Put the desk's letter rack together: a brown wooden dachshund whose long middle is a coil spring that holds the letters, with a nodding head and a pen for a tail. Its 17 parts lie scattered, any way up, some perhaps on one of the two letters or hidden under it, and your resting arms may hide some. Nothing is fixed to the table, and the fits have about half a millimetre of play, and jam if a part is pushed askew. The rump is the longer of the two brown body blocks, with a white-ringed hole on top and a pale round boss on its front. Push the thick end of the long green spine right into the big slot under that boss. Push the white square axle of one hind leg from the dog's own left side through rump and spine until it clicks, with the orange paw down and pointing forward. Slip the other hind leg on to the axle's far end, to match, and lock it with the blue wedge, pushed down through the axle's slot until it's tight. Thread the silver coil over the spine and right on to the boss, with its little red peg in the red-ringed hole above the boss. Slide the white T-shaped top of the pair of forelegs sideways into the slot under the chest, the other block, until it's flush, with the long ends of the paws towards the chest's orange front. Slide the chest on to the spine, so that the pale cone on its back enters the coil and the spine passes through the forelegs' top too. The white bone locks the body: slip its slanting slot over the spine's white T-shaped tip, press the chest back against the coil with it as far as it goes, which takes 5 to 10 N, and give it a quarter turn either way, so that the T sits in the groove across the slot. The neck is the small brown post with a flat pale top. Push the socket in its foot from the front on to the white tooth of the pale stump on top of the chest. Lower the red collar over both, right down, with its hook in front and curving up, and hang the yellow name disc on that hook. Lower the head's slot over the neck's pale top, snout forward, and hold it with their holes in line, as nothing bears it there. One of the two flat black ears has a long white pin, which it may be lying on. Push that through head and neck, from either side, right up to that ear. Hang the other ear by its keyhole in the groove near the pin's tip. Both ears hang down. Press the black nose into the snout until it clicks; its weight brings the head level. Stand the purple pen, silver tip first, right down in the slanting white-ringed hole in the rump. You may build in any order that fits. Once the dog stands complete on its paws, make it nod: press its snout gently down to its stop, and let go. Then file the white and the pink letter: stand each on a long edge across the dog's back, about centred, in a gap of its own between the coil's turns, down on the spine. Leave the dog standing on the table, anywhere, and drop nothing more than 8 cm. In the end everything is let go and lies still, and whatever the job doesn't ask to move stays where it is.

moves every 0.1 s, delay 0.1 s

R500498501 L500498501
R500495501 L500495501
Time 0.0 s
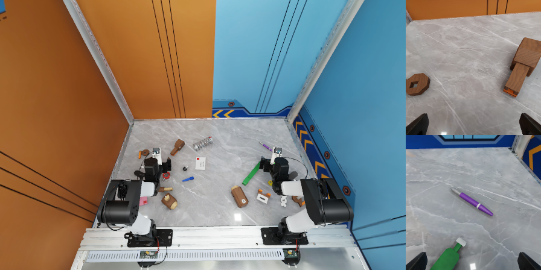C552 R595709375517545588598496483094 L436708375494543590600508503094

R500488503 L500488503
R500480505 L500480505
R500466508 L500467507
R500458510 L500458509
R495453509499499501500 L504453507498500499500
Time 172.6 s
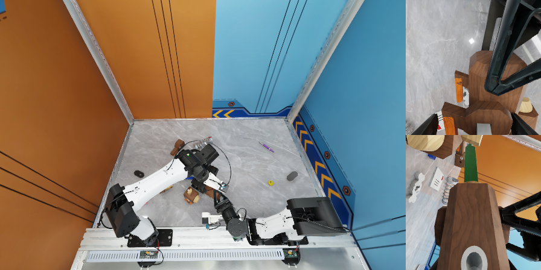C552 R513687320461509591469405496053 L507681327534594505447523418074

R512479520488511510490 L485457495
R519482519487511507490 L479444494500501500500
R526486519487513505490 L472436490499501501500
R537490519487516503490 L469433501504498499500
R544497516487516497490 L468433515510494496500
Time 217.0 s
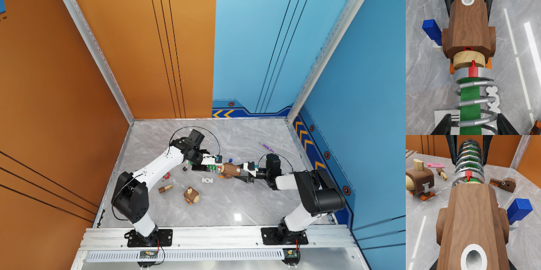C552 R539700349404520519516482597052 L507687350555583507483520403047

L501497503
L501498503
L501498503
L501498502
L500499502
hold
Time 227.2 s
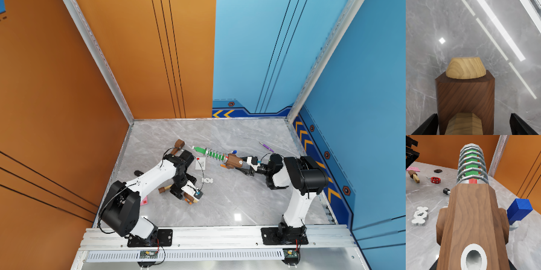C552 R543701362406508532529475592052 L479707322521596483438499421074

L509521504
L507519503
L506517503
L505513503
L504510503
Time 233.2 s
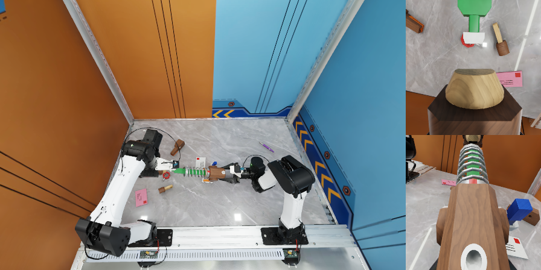C552 R518700345400507502500475597052 L443672338487596524500524403052

L512504502
L509505502
L509505501
L509506501
L509506500
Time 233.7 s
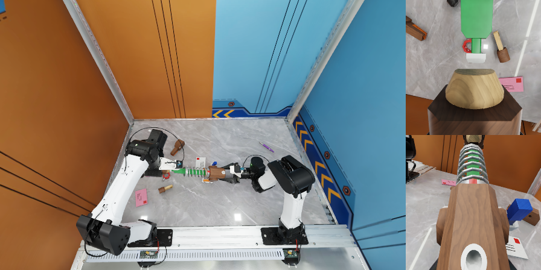C552 R518700345400507502500475597052 L447672339488596524500525403052

L507506500
L504506500
L502505500
L502506500
L502506500
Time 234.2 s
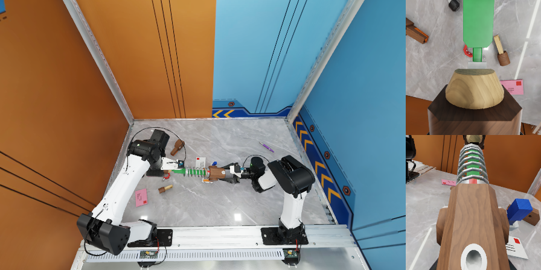C552 R518700345400507502500475597052 L448672339488596525501525403052

L502505499
L502505499
L501504498
L500504499
L499502499
hold
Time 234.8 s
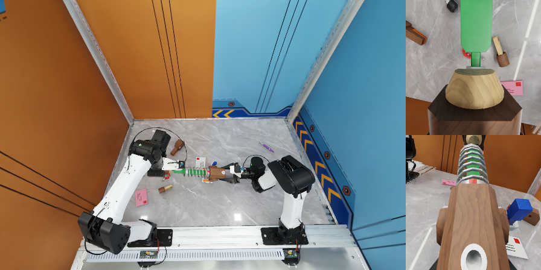C552 R518700345400507502500475597052 L448673339488596524500524403052

hold
hold
L502501500
L504502500
L504502500
L503501500
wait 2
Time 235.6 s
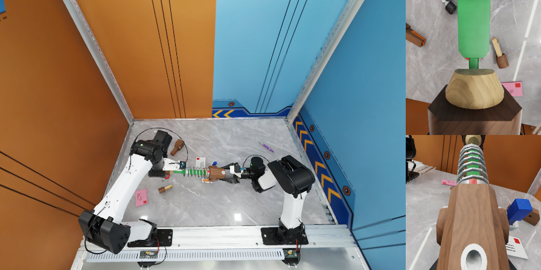C552 R518700345400507502500475597052 L449674339488596524500524403052

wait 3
L501501501
hold
L501501500
L501500500
L501501500
L501501500
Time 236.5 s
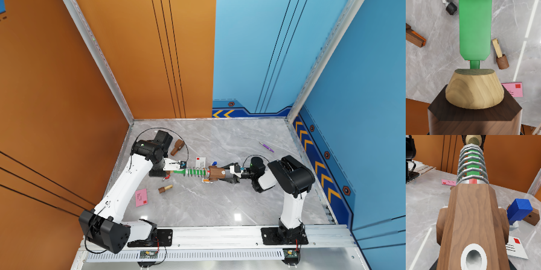C552 R518700345400507502500475597052 L450674339488596524500524403052

L501501500
L502501500
hold
hold
L501500500
hold
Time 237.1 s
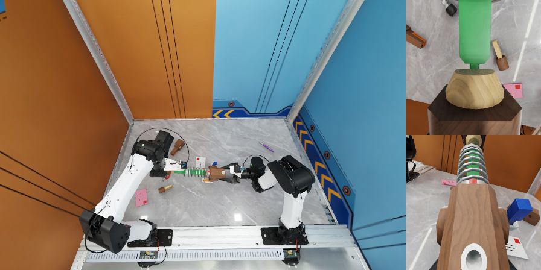C552 R518700345400507502500475597052 L450674339488596524500524403052

L502501500
hold
hold
L503501500
R500500500 L505502500
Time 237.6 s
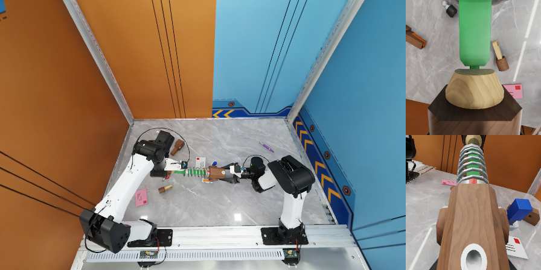C552 R518700345400507502500475597052 L451675339488596524500524403052

R499499499501500500490 L508503501500500499490
R499498499 L509503501500500498490
R498497499502499500490 L510503502
R499497499 L511503502500500497490
R499496499 L510503502
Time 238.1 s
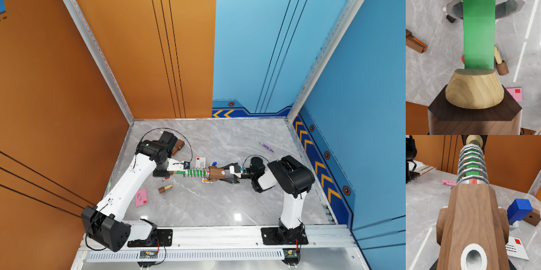C552 R518700345400507502500475597052 L454676340488596524499524403052

R499496499502499501490 L508502501
R499496499 L508502501
R499496499 L510502501500501497490
R499496499 L512503502
R499496499 L515504502
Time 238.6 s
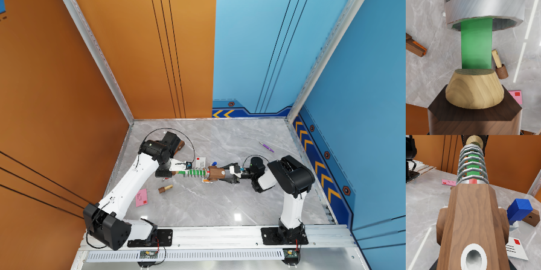C552 R518700345400507502500474597052 L456677340488597523499523403052

R499496499 L515504503501500497490
R499497499 L514503504501499497490
R499497499 L510503503501499497490
R499497499 L510502503
R499497499 L511502503
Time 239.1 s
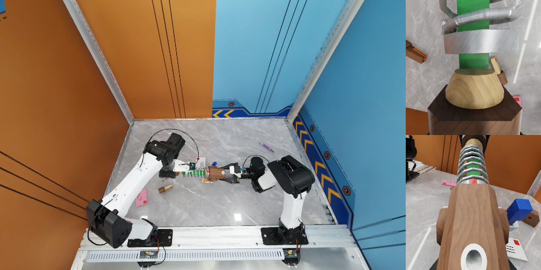C552 R518700345400507502500474596052 L460678340489597523499523403052

R499498499 L512503504
R499498499 L512503504
R499498499 L512503504
R500498499 L512502504501499497490
L512502504502499497490
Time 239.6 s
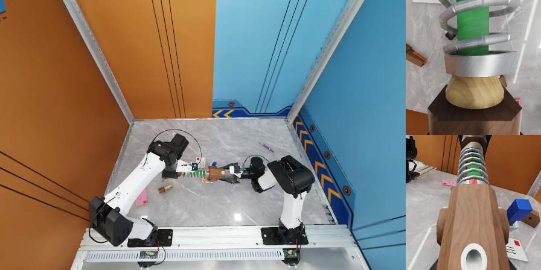C552 R518699345400506502500474596052 L462679340489597523499523403052

L515503505502499497490
L516504505502499497490
L514503506502500497490
L510501506502500497490
R499498500 L513501506501500496490
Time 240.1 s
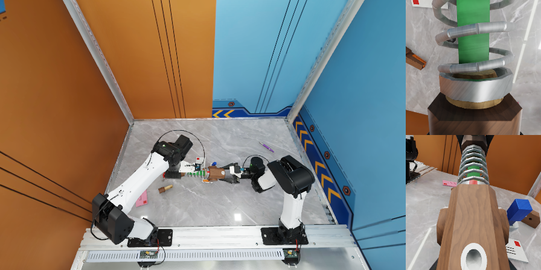C552 R518699345400506501500474596052 L465681340488597523499523403052

R499498500 L516502506501501495490
R499497500501499500490 L519502506501501494490
R498496500 L522502507502501494490
R498496499 L519501507502501494490
R498495500 L517500506502501494490
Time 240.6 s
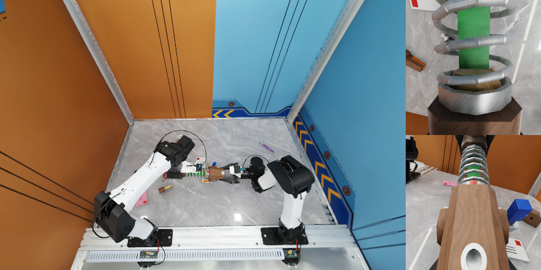C552 R518700345400507501499474597052 L466682340488597523500523403052

R498495500 L514498506502501494490
R499495500 L514498506502502494490
R499495500 L513498506502502494490
R499496500 L513498506502502494490
R499496499 L512498505502502494490
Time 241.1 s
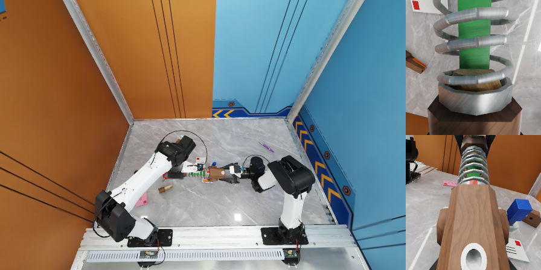C552 R518699345400507501499474597052 L467682340488597523500523403052

R499497499 L511498505501502495490
R499497499 L511498505501502495490
R499497499 L511498505501501495490
R499497499 L510498505501501495490
R499497499502499501490 L510499504501501496490
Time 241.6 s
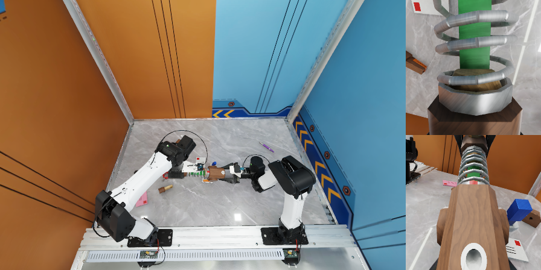C552 R518699345400507501499475597052 L468682341489597523500523403052

R498498499 L509499504501501496490
R498498499 L509499504501501496490
R498498499 L509499503501501496490
R498498499 L509499503501501496490
R498498499 L509499504501501496490
R498498499 L509499503501501496490
R498498499 L509499503501501496490
R498498499 L509499503501501496490
R498498499 L509499503501501496490
R498498499 L509499503501501496490
R499500499 L504498503501500498490
R500502500500500500490 L500498502501500500490
R501503501 L497497502
R501504501499501500490 L495497501501499501490
R501504501 L495497501
R501504501 L495497501
R501504501 L495497501
R501504501 L495497501
R501504501 L496497501
R501504501 L496498500
R501505500 L496498500
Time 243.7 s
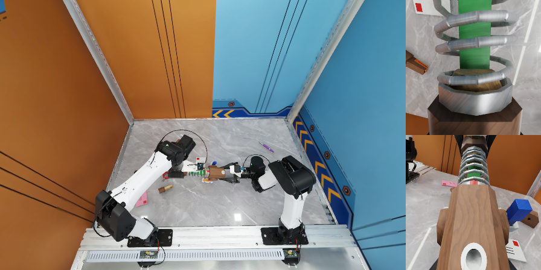C552 R518699345400506502500473596052 L468681341489597524500524403052

R501505500 L496499499
R501505500 L496499499
R501505500 L496499499
R501505500 L496499499
R501504500 L497499499
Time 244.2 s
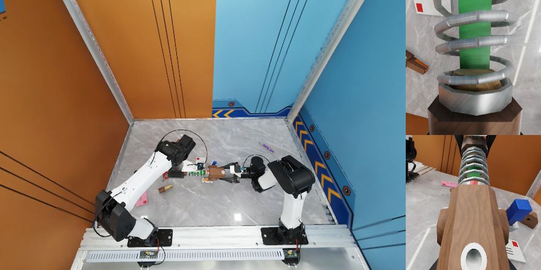C552 R518699345400506502500473596052 L468681341489597524500524403052

R501504500 L497499499
R501504499 L497499499
R501504499 L497499499
R501504500 L497499499
R501504499 L498499499
R501504499
R501503499
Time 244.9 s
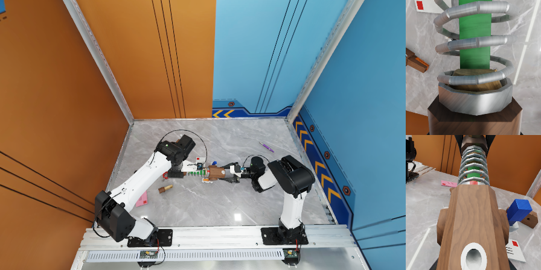C552 R518699345400506502500473596052 L467681341488596524500524403052

R501503499
R501503499
R500502499
R501502499
R501502500
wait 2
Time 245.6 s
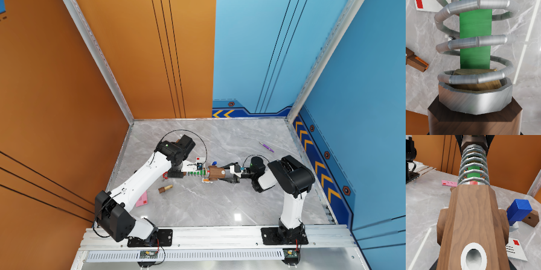C552 R518699345400506502500474597052 L467681341488596524500524403052

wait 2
R498497503503501500490 L499496502503501501490
R497493506506501501490 L498493505506501501490
R495488510510502502490 L497488508510502501490
R493484514514503502490 L495483511514503502490
R491479518517504503490 L495479514518504502490
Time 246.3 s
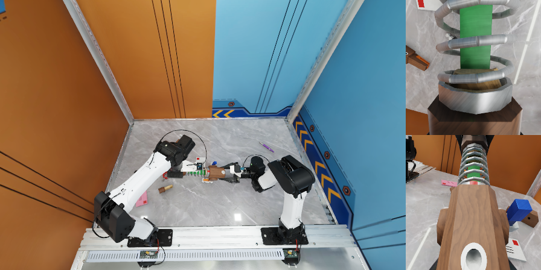C552 R518698346400506502500471596052 L466679341488595528500528404052

R490478520519505503490 L493478516519504503490
R490477521519505503490 L493477517519505503490
R491476521519506503490 L494477518520505503490
R492476521519506503490 L494477517519505503490
R492477519518506503490 L495478517519504503490
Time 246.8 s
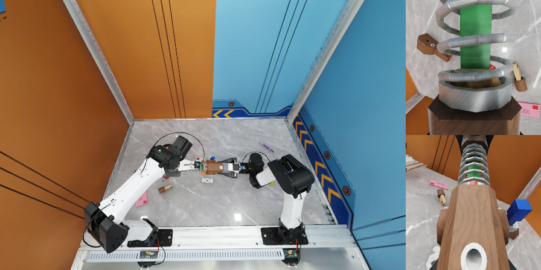C552 R515693352400502505504454589052 L464673345487588545496545411052

R493478518517506502490 L495479516517504503490
R494479517515506502490 L496480515516504503490
R495481514513505502490 L497482513513503503490
R496484513511505502490 L498484511511503503490
R497487510508504501490 L499487510509502502490
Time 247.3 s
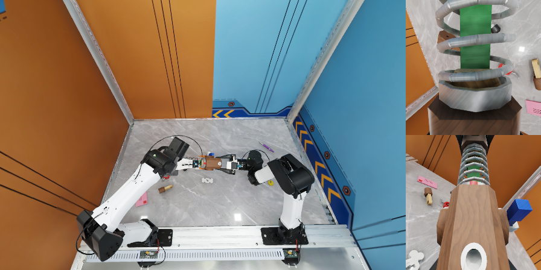C552 R513689356400499508507444582052 L462669348486582555493555417052

R497488508507504501490 L499489508508502502490
R497489507506503501490 L499490507507501501490
R498490507505503501490 L499491507507501501490
R498490507505503501490 L500490507507501501490
R498491506504503501490 L500492506506501501490
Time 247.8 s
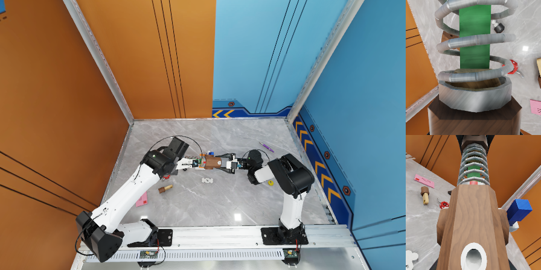C552 R513688357400498509508441581052 L462669348486581557492557418052

R498493504503502501490 L500494505504501501490
R499497503 L501498503
R499499502 L501500502
hold
L501502500
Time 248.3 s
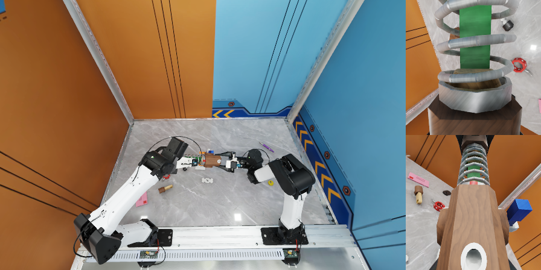C552 R513686358401497511510438578052 L462666350486578561490561421052

L501502500
L501502500
L501502499
L501502499
L501502499
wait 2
L501501499500500499532
L501501499500500499532
L501501499499500500527
R502496502 L496506495496499502500
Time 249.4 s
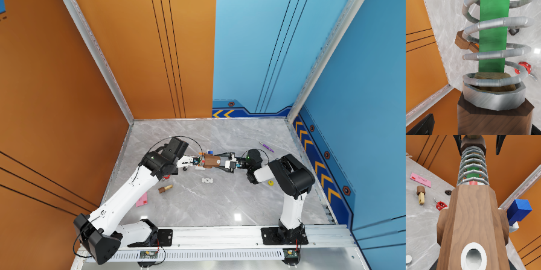C552 R512687357401499510509440580052 L463665351488576564491564423083

R503495502 L495507495496499503500
R503495502 L495507495496500503500
R507497502502501501490 L496504494496500503500
R512497502 L497501493497500504500
R522500499501502500490 L499493489497500503500
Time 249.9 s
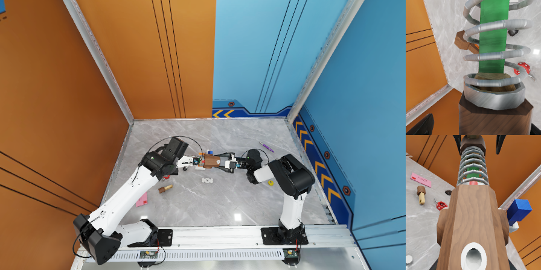C552 R512687357400499510509440580052 L463665350488576563492563423083

R531502497500503499490 L502485485497500503500
R540504493498504498490 L502470476498499502500
R543500490499504499490 L501463468498498503500
R543492493501505500490 L488479463489489500500
R542489497502506500490 L474500462479480498500
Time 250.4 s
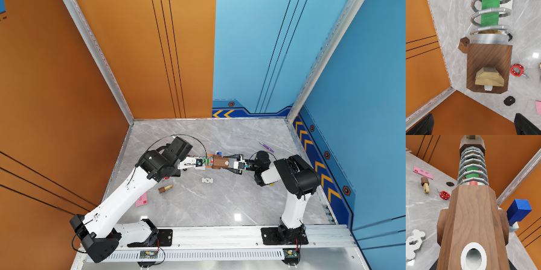C552 R527691357401502516513445583052 L469653342494577564492563423083

R539485506504509500490 L470532474471472494500
R536484513504511500490 L477550484467468489500
R532484519504513500490 L498554495471465484500
R530485523503514500490 L517553501476463481500
R529483527503515500490 L535549504481462481500
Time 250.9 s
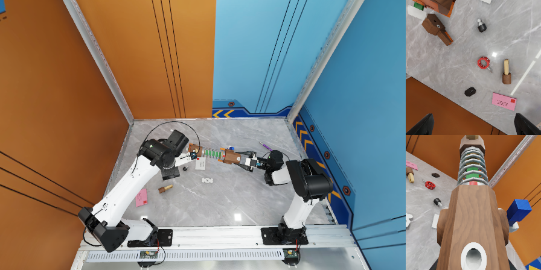C552 R539687363404500528523442578052 L463665340487592536529539413083

R530479532504516500490 L542545507485460481500
R533476533505517500490 L548542508488458483500
R536476531506518500490 L551539509490458485500
R540479523505517500490 L554538507492457487500
R543480517505517500490 L554538507493456489500
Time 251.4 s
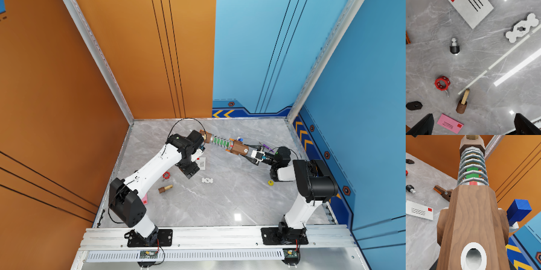C552 R552683374411499546538440571052 L482685345495599514576513436083

R543484504505514500490 L552541504492456491500
R542487493505511499490 L551544502491456493500
R536494480504507499490 L543543499492460495500
R530498471503504499490 L536541497493465496500
R520498469504501499490 L522534496495475498500
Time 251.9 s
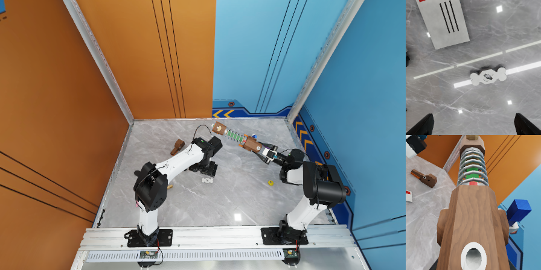C552 R569683374420499560548439563052 L502703346500600504598501478083

R514496471504500499490 L512529498497483499500
R507493479504499499490 L502524497497490501500
R504492485503499499490 L496521496496495503500
R502493491 L494516495496498504500
R502495494 L493513494496499504500
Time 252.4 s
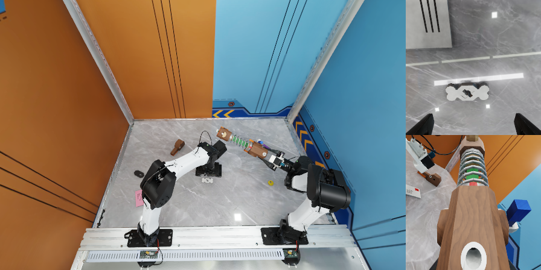C552 R573682367418498558546436562052 L507709347504600505600496493083

R502497495 L491511493496500505500
R502498496 L490511493496500505500
R503498497499503501490 L490510493496501505500
R503498498499503501490 L490509493496501505500
R502499500 L491508493496501505500
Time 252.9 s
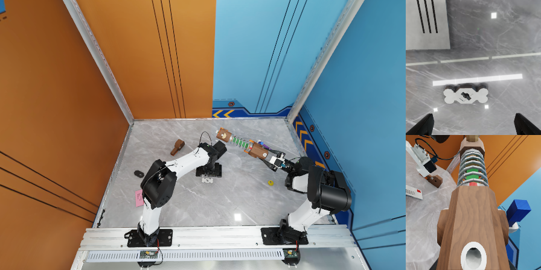C552 R573681366418498558545436562052 L506710347504600504600497493083

R502501501 L493506494497501504500
R502501502 L494504495498501504500
R501501502 L496501497
L497500500
hold
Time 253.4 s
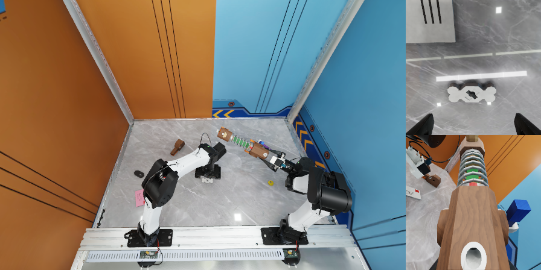C552 R573681366419497559547437561052 L505712345500600501600500493083

hold
L500499502
L501499502
L501499501
L501499501
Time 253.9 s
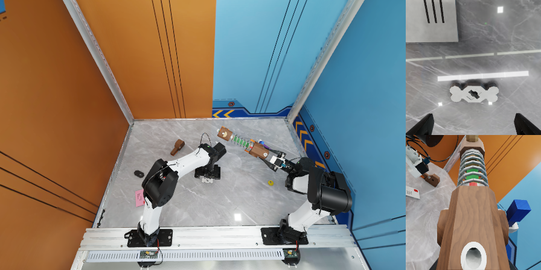C552 R573681366420497560547437561052 L504712345499600501600501493083

L502499501
L502499501
L502499501
L501504501
L500509501
L501514502
L500519501
L500520501
L500519501
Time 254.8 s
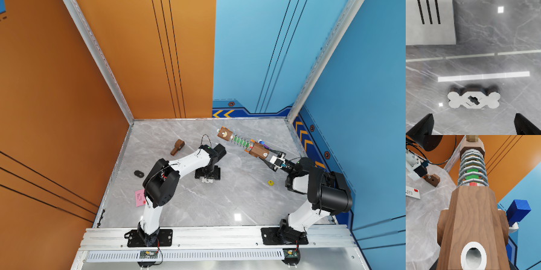C552 R573681366420498560548437561052 L504716345499600501600502493083

L501516502
L501514502
L501512502
L501511502
L500508501
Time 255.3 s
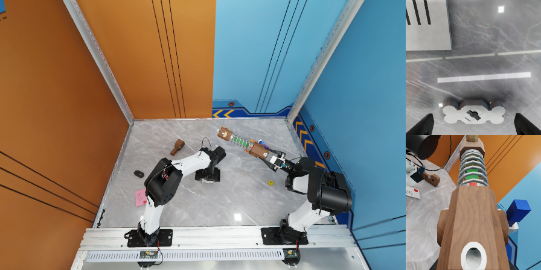C552 R573681366420498560548437561052 L504720346499600501600501493083

L499507500
L499505500
L499505500
L499504500
L499504500
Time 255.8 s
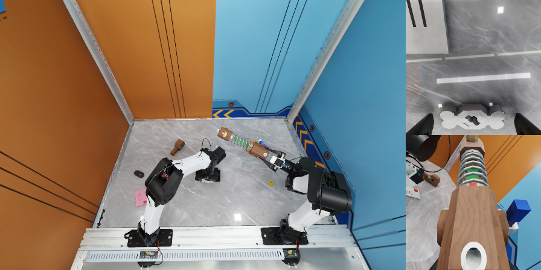C552 R573681366420498560548437561052 L505721346499600502600501493083

L499503500
L499502500
hold
hold
hold
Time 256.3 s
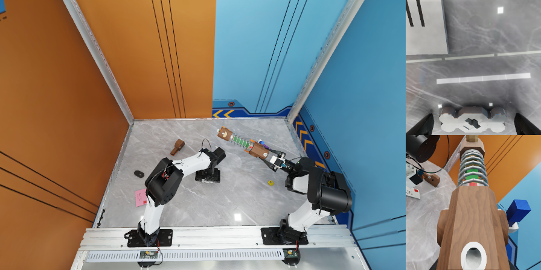C552 R573681366420498559547437561052 L504721346499600502600501492083

L500501500500500500460
L500501500499500500460
L499500499499500500460
L499500499499500500460
L499500498499500500460
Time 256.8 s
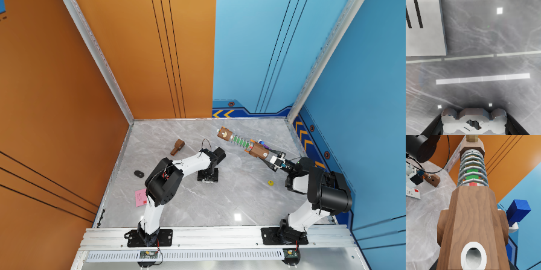C552 R573681366420498559547437562052 L505721346500600502600500492061

L499500498499500500460
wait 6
L500496500
L500493501500500500490
L498480503500502499490
L496469505499503497490
L490453511497510491490
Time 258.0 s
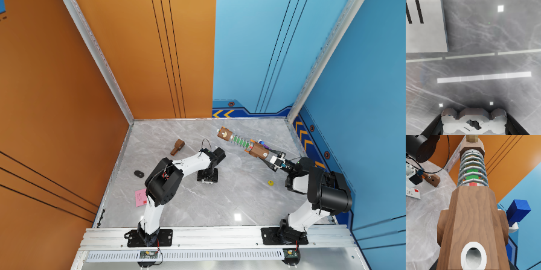C552 R573681366420498559547437562052 L503721344498600499600502491061

L487440518497517483490
L482430521499523476490
L480427519501527472490
L481430513505531471490
L482432509507532470490
